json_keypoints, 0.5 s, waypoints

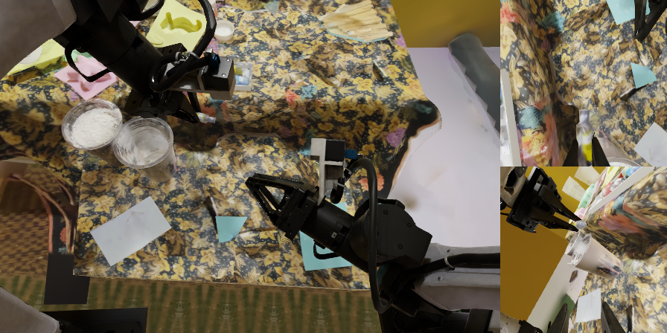R 225 15 137, 59 81 -5, 43 -36 -82, 26. L 327 110 171, -8 -46 -88, -97 24 -4, 10. Camera 71 40 562, 39 -3 -92, -3 -100 2
{"right": {"points": [154.5, -82.6, 143.1, 214.7, 22.9, 156.2, 234.7, 6.1, 118.1]}, "left": {"points": [337.0, 165.8, 277.3, 312.8, 114.0, 170.7, 341.8, 106.9, 171.8]}}

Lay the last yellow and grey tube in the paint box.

{"right": {"points": [153.9, -82.3, 144.6, 214.6, 22.9, 158.4, 234.7, 6.1, 120.2]}, "left": {"points": [396.4, 200.0, 289.8, 388.6, 152.1, 179.3, 414.0, 155.7, 178.9]}}
